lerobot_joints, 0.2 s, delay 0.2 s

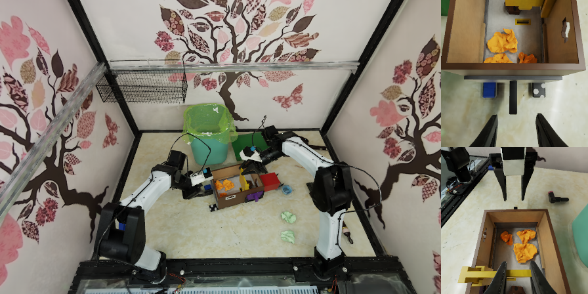R joints 20 117 100 -64 -58 -80, 345 -33 176, -21 83 -52, 97 25 0, 26. L joints -13 87 58 -42 31 57, 293 150 112, 16 -55 -82, -97 -26 -1, 42. Camera -124 62 889, 64 0 -76, -2 -100 -1
{"right_j1.pos": 19.5, "right_j2.pos": 117.2, "right_j3.pos": 99.6, "right_j4.pos": -64.0, "right_j5.pos": -58.5, "right_j6.pos": -80.4, "right_grip.pos": 28, "left_j1.pos": -12.6, "left_j2.pos": 87.0, "left_j3.pos": 58.2, "left_j4.pos": -42.1, "left_j5.pos": 31.1, "left_j6.pos": 57.1, "left_grip.pos": 46}

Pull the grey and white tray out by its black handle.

{"right_j1.pos": 19.4, "right_j2.pos": 116.9, "right_j3.pos": 99.1, "right_j4.pos": -63.2, "right_j5.pos": -58.9, "right_j6.pos": -80.3, "right_grip.pos": 0, "left_j1.pos": -13.9, "left_j2.pos": 90.3, "left_j3.pos": 55.1, "left_j4.pos": -35.0, "left_j5.pos": 30.7, "left_j6.pos": 55.6, "left_grip.pos": 45}
